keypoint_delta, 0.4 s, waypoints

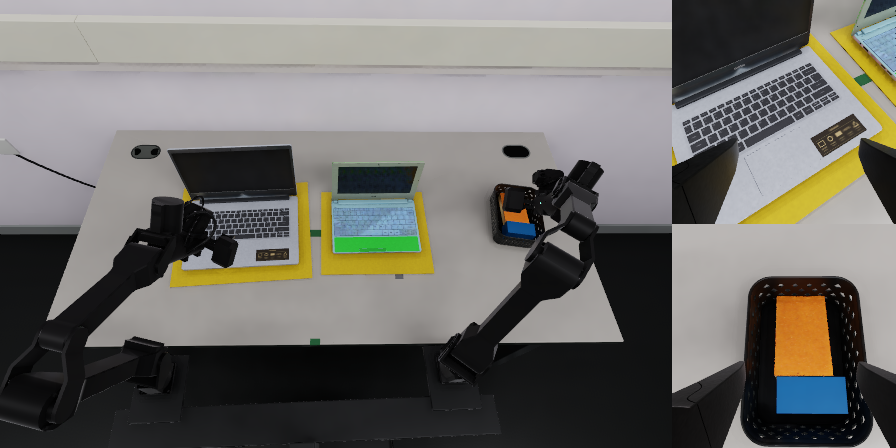R 544 857 566, 8 83 55, 99 0 -14, 76. L -268 805 440, 32 71 63, 90 -1 -44, 79. Camera 1000, 2 86 50, 100 -2 0

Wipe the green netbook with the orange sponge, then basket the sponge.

R489483478495500501504500500 L500500500504500498496501502
